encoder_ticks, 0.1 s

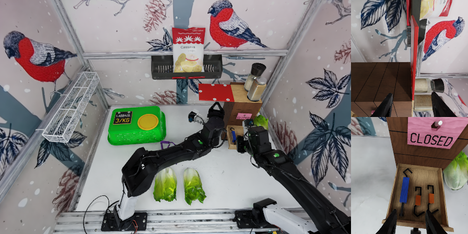R joints 15 56 47 -30 14 8, 311 -262 203, 79 -4 -62, -1 -100 5, 40. L joints -59 114 94 21 -43 -90, 398 -126 332, 96 -26 0, 0 0 100, 51. Camera -130 67 884, 66 0 -75, -2 -100 -1
2224,2690,2582,1711,2211,2138,40,1381,3340,3112,2283,1557,1027,51

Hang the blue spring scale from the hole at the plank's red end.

2198,2736,2635,1630,2123,2117,40,1381,3340,3112,2283,1557,1027,52
